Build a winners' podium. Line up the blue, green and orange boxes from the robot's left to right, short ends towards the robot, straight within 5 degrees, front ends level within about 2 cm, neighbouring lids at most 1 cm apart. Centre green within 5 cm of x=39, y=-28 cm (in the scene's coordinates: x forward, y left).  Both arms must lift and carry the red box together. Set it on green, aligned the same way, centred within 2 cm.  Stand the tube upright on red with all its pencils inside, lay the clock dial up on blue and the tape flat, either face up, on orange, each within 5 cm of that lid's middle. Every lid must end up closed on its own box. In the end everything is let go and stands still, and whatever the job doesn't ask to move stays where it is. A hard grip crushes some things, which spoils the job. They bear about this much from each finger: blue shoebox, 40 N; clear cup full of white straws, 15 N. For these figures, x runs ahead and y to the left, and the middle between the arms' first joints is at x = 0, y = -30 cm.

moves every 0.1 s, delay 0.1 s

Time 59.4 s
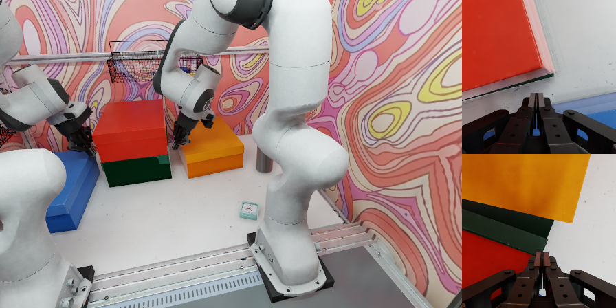C531 R446623469455589506542527414001e514494389 L370624458526595518497519402001e385493361

R494502513500507495499 L500498505505492497499
R494503513500507496499 L500498505505492497499
R495503513499507496499 L500498505505492496499
R495503511499506497499 L499498505504494498499
R496502508500504498499 L498497506504496499499
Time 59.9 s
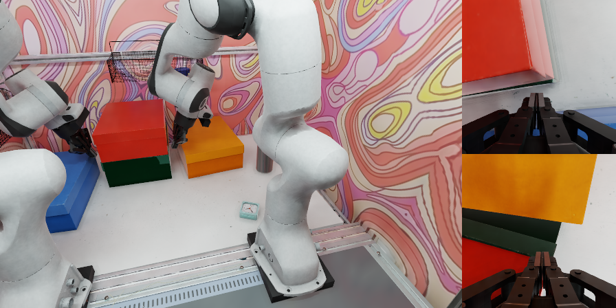C531 R445624472459591509536525410001e507496385 L371625457530593523508521403001e385492360

R496502506 L497497508503498500499
R496501504 L497497508503498501499
R496501504 L497497508503499501499
R496500504 L497497508503499501499
R497501504 L498497507
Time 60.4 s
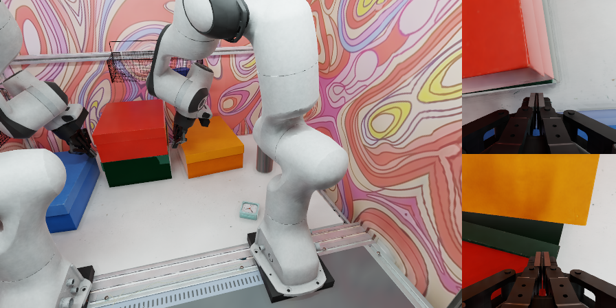C531 R444624473460591510534525410001e505497384 L371625457530592524510522403001e385492360

R498501503 L499498506
R499501501 L500499505
L500499504
L500499503
L499500502
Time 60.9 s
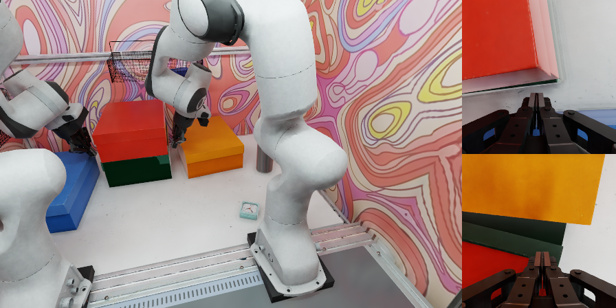C531 R444624474461591510534525409001e503498384 L371624458529592526511524404001e386492360

hold
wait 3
R499499503 L500501504500499499499
R499499506499501500499 L500501506500498499499
R498499509 L499502508499497498499
R499500512499501500499 L499503509499497498499
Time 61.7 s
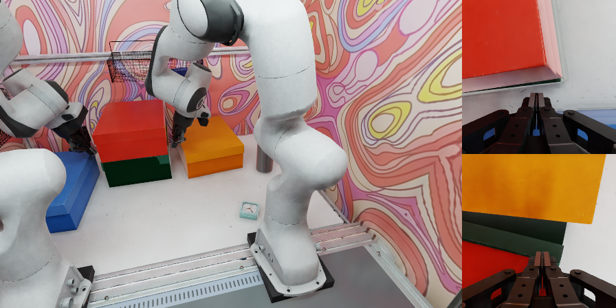C531 R443624475460591510533525409001e502498384 L370623459529592527511525404001e385492360

R499501512 L499504509499496498499
R499502512499501500499 L499504510498496498499
R499502509 L499504508498496498499
R499502506 L499504506498497499499
R500502504 L500504503498498499499
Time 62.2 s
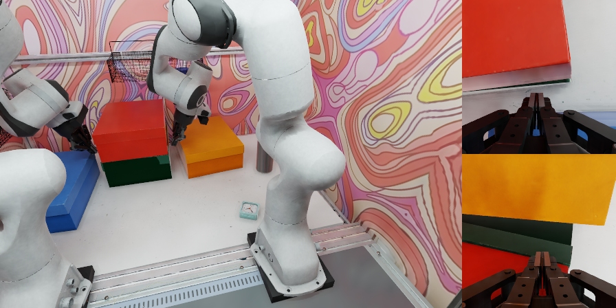C531 R443624478459591509532523408001e500499385 L370623461530591528514525404001e385493361

R500502502 L500504502
R500502502 L500503501
R500501502 L500503501
L500503501
L500502501
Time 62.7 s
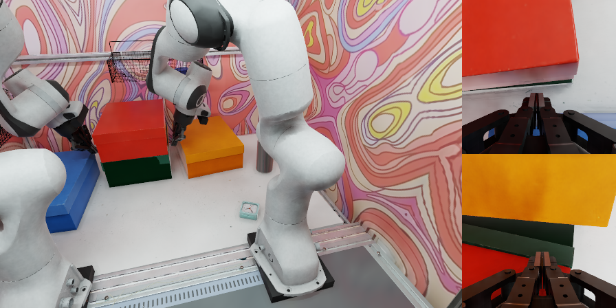C531 R443624478460591509532523408001e499500385 L370624462530591528515524404001e384493362

hold
hold
hold
hold
hold
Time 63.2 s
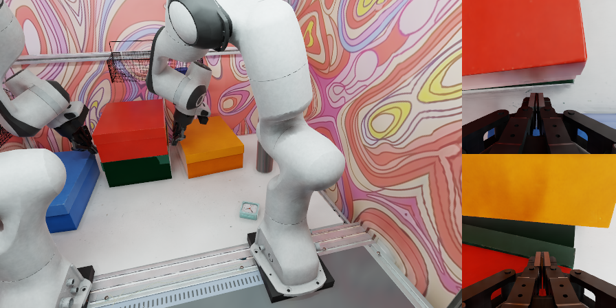C531 R443624479460591509532523408001e498500385 L370624462530591527516523404001e384493363

hold
R500504499 L500504499
R500508499 L500508499
R501517500 L500517498
R501525500 L500525499
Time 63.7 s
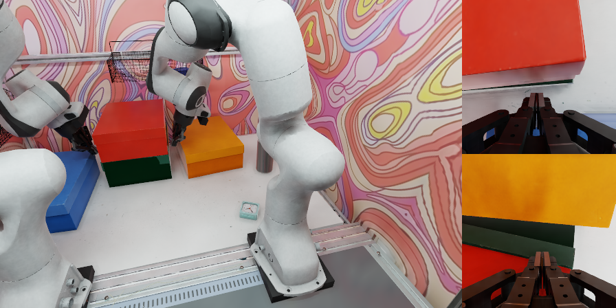C531 R442625478459591509532523408001e497501385 L370625462530591526516523404001e383494364

R501528501 L500529500
R500529502 L502530502
R496520501 L505522503
R492512501 L508513505
R488503497500499500499 L512505505503500499499
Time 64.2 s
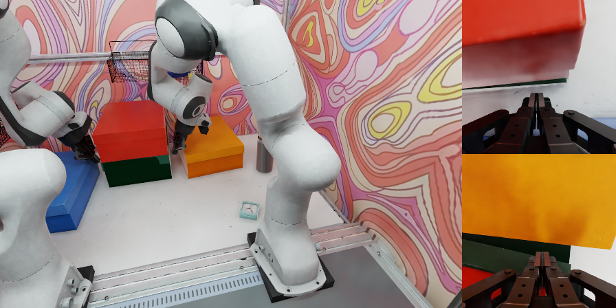C531 R442634477459591508532523408001e491505386 L371634461531592525516521403001e380496369

R486497494 L516500504503501499499
R485494491499499502499 L519499501502502498499
R483492488498499503499 L524498499501503497499
R481491482496498504499 L530498495500503496499
R478489476495497506499 L536497492499504495499
R482488466492496506499 L542497482497505494499
R486487457490495507499e526483495 L548496473495505492499
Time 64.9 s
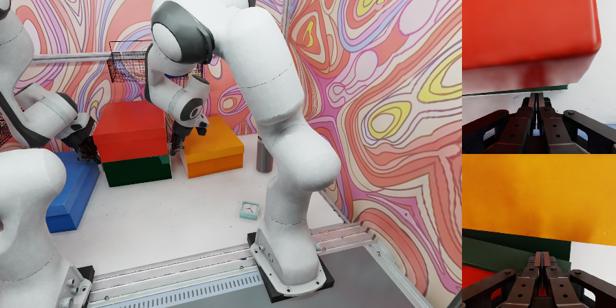C531 R441635477459591508533522408001e490505386 L372635461532592525516521403001e380496370

R492487445487494508499e536477496 L553496462493506491499
R496486436485492508499 L556495454491506491499
R498485431483491509499 L557494448490506491499
R500484429482491510499 L557493445490506491499
R500483428482492510499 L557492445489506491499
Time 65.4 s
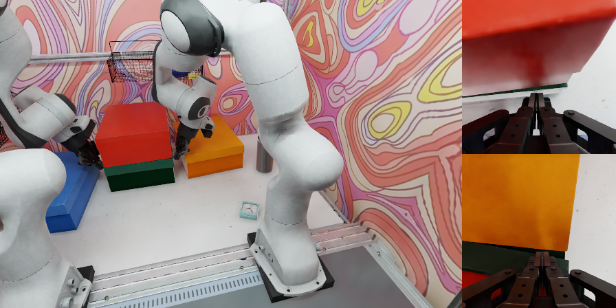C531 R447635468458591498535514408001e496502386 L379635451538591518514513402001e383494366

R501483428482492510499 L556491446489506492499
R501483429481493511499 L555491448490506492499
R502483432482494511499 L554491450490505492499
R503483434482495511499 L553490451491505492499
R502482438483496511499e614495546 L551490455492504493499
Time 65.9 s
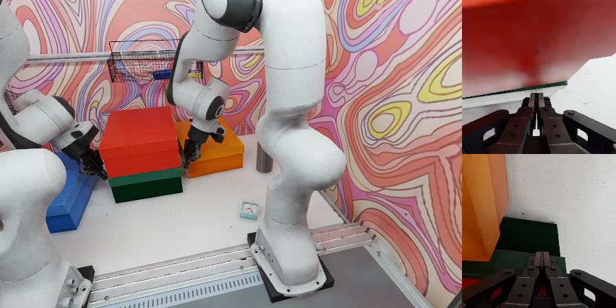C531 R458635452458589482542501409001e515494391 L390635435545589505511500401001e388492358

R495482447486497512499e594500536 L543490465494504494499
R493483451488497511499 L540490470495503495499
R491484455490497510499 L537490475496503495499
R491485458491497508499 L536490477496502495499
R490486461492497507499 L535490480496502495499
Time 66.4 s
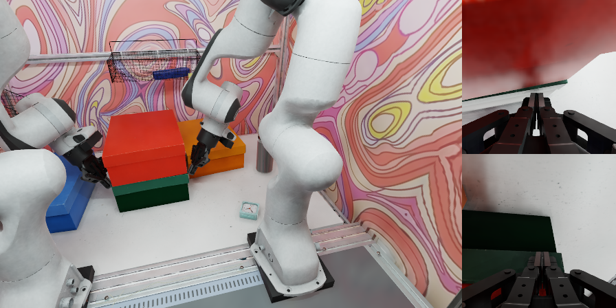C531 R465634442455584471544493410001e537493400 L397635424548588497508492401001e391491353

R487486465493497506499 L532490485497502495499
R486486467493497506499 L531490487498502495499
R486486469493497506499 L530490488499502495499
R486486469493497506499 L530490489499502495499
R487486469493497506499 L530490489498501495499
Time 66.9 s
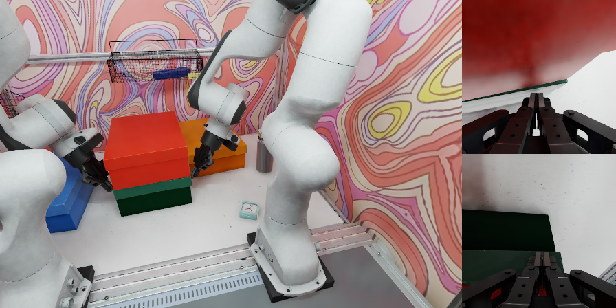C531 R468634438454582468545490411001e543493400 L400635419550587494507489401001e393491350

R487486468493497506499 L530490489498501495499
R487486469493497505499 L529491490499501495499
R485486471493497505499 L527491492500501496499
R483486473494497505499 L526491495500500496499
R482486475495497505499 L525490497500500496499
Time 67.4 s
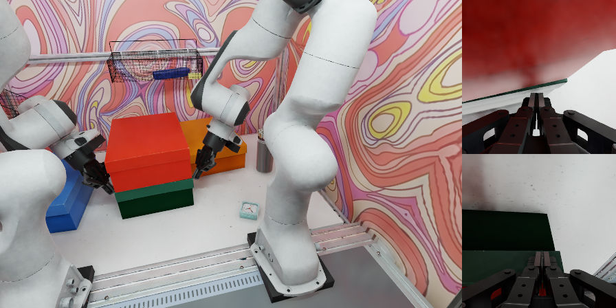C531 R470634435453581465545489412001e546493400 L402635416550586491506486401001e394491349

R482486476495497505499 L524491498500500496499
R482486476495497505499 L524491498500500496499
R482486476495497505499 L524491498501500496499
R482486476495497505499 L524491498501501496499
R482486476495497505499 L524491498501501496499
R481485474495498505499 L523490499501500496499
R481485472495498505499 L521490501501500496499
R480484469495498505499 L517489505503499497499
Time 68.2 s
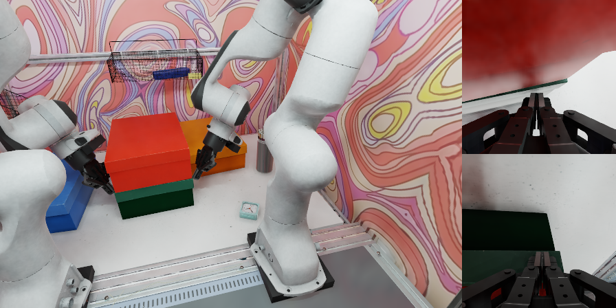C531 R470634435453581465546489412001e547493400 L402635416550586491506486401001e394491348

R480483466495497505499 L513488509504499498499
R480484466495497505499 L513488510504499498499
R480484467496497506499 L513489510504499498499
R487488474497498505499 L509491507503499498499
R494491480498499503499 L506492503501500498499
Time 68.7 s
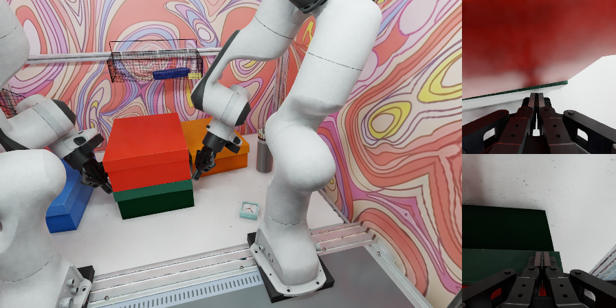C531 R470633433453581464546488412001e549493399 L401634416549587492507487401001e395490347

R502494487499499502499 L501494499
R510497493500500501499 L495495496500501499499
R513491497501501500499 L492488494
R515484499 L489480493499500499499
R510469497501500500499 L488468496500501500499
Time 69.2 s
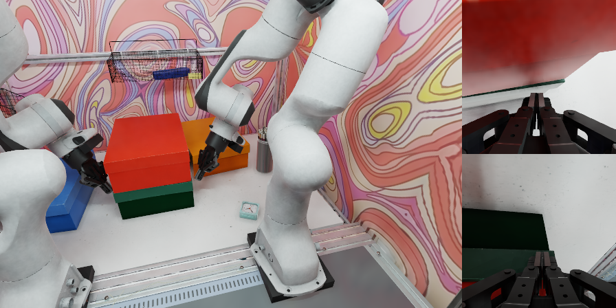C531 R473632433454581465546488412001e553494397 L400633416550586491506486401001e395490346

R505456496501498502499 L487459500501502501499
R502448497501495503499 L482461509502505504499
R501444499502493504499 L477467516503508506499
R501450501503493504499 L478476517503509506499
R502451505504491503499 L475483522502511507499
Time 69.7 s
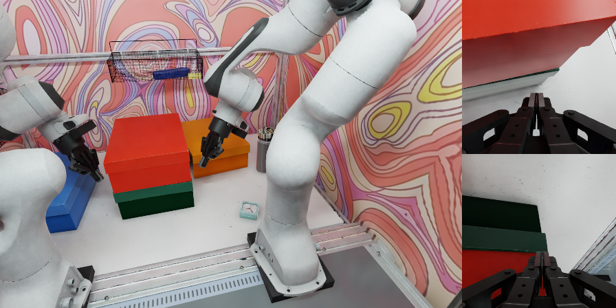C531 R476619434455581463552489415001e565495387 L393622419545589488500487401001e398491340

R503451506504488503499 L472488525501513508499
R503454506504488502499 L472491527501513507499
R498455506505487502499 L472494530501514507499
R494456505505486501499 L471496532500516508499
R493466502505488501499 L477498527500514506499
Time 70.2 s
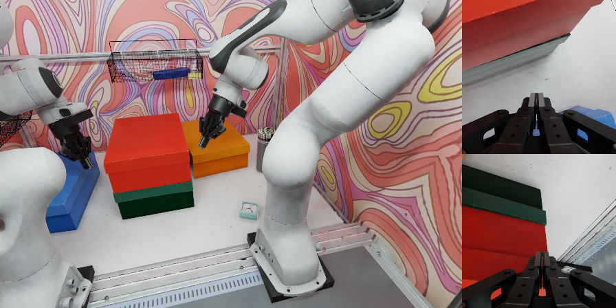C531 R477602437457581459563494423001e573498381 L382617428530594485486489402001e396490344

R482471499505488501499e510505511 L478499528501514506499
R472475495506487501499e505503518 L477500529501515507499
R475482494505489501499 L482500522501512505499
R469487492505491501499 L485501521502511504499
R466492491504492500499 L486503519502511504499
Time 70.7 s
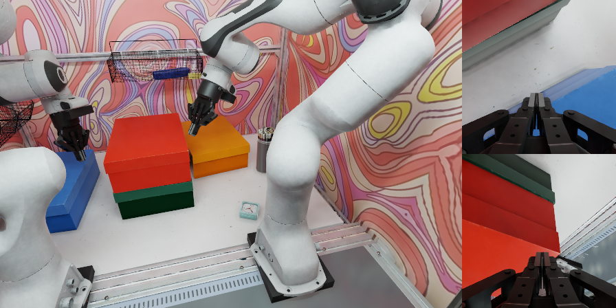C531 R469591437461582458573500432001e573499384 L373616437517597481472486405001e391491351

R460494491504493500499 L485503518502512505499
R453496490505494500499 L486503519502512505499
R448499491505495500499 L487503519502512505499
R447500491505495500499 L487503519502512504499
R458502495504497499499e472493519 L490504515502509503499
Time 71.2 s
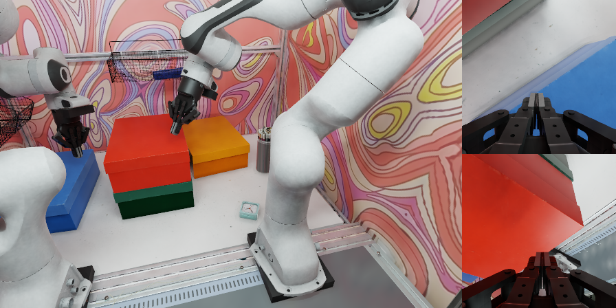C531 R455588432463582457580504440001e567497390 L367616442507598480462484409001e389491356

R458502496504496500499e470493518 L490504515502509503499
R456501495504497501499 L489504515502510503499
R452499494504497501499 L488503517502511504499
R461500496504497501499 L491503515502509503499
R459501497504497501499 L491503515502510503499
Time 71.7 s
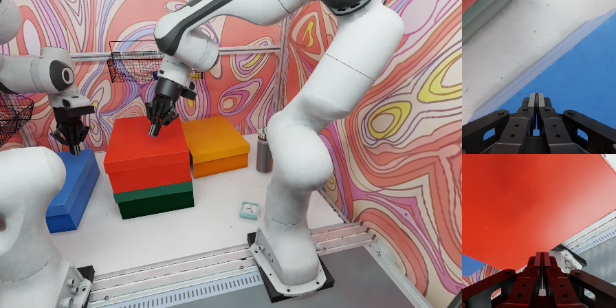C531 R440588427466584458583506445001e556494395 L362616446498598480455482413001e387492359

R457501497504496501499 L490503515502510504499
R452500496504495502499 L488503516502511504499
R460501498504496502499 L491503514502509503499
R458503498505496501499 L491503515502509503499
R456504497505496502499 L490504516502510503499
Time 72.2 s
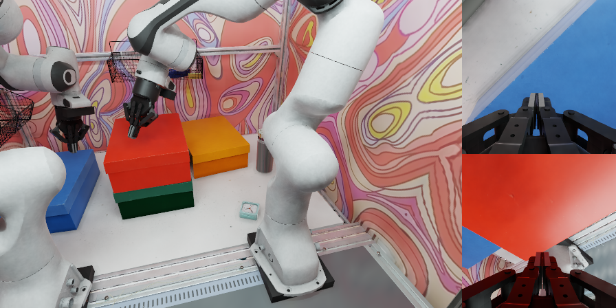C531 R426587423467585458586508450001e543492395 L358616451490598482448479417001e385493361

R451503495505495502499e454500495 L489504518502511504499
R461503498505496502499 L492504515502509502499
R460506496505496502499 L491504515502510502499
R459509494505495502499 L490505516501510503499
R455511492505495502499 L487505518501511504499
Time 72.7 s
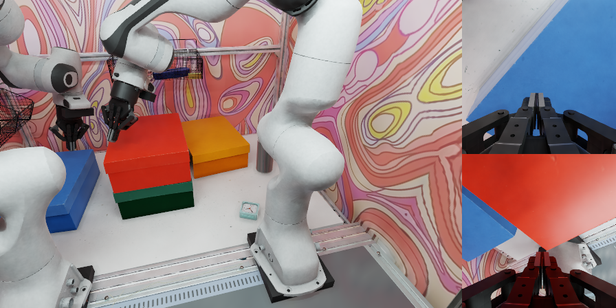C531 R412588419468585458589511456001e529492393 L354616455482597484442477422001e383494364

R465510496505496501499 L491505515501509502499
R465514494505495501499 L491506516501509501499
R465516491504494501499 L490506517502509502499
R462518487504493502499 L487506519502511503499
R470515491504495501499 L490506516501509501499
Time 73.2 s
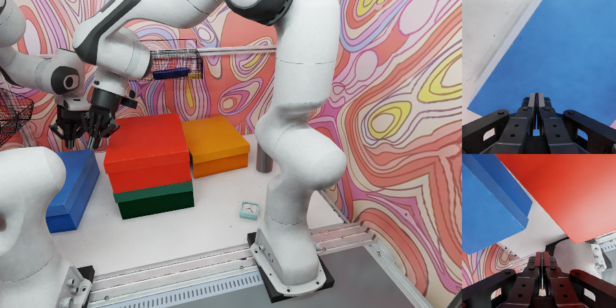C531 R399592414469585458591515462001e515494387 L349617460475596487436473428001e381495367

R470518489504495501499 L489507516501508501499
R469520486503494501499 L488507517501509501499
R466522483503493502499 L485508519501510502499
R471519487503494501499 L489507516501509501499
R470521488503494501499e464519480 L489508517501509501499
